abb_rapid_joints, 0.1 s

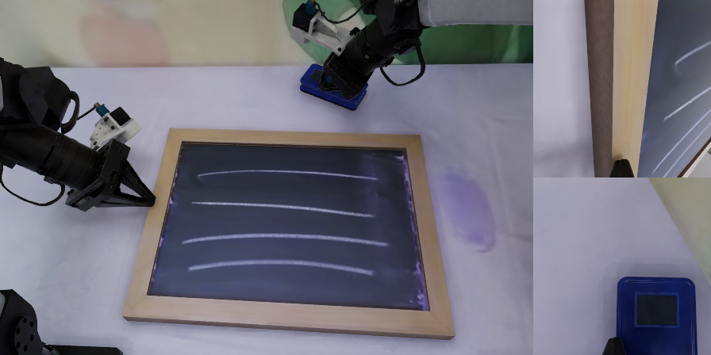R joints 24 128 96 -31 -19 -34, 461 -47 37, 26 47 -84, 88 -48 1, 0. L joints 5 95 45 -46 43 8, 235 216 28, -1 -68 -73, -1 -73 68, 0. Camera -72 14 534, 57 5 -82, 4 -100 -3
T_ROB_R: MoveAbsJ [23.8,127.6,95.7,-31.1,-18.6,-33.8], vmax, fine, tool0;
T_ROB_R: g_MoveTo 0.0;
T_ROB_L: MoveAbsJ [5.2,95.0,44.6,-45.6,42.6,8.4], vmax, fine, tool0;
T_ROB_L: g_MoveTo 0.0;

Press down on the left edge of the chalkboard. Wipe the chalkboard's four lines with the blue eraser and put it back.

T_ROB_R: MoveAbsJ [24.0,128.1,94.9,-31.8,-16.9,-33.3], vmax, fine, tool0;
T_ROB_L: MoveAbsJ [4.5,97.0,44.2,-44.6,41.0,8.5], vmax, fine, tool0;
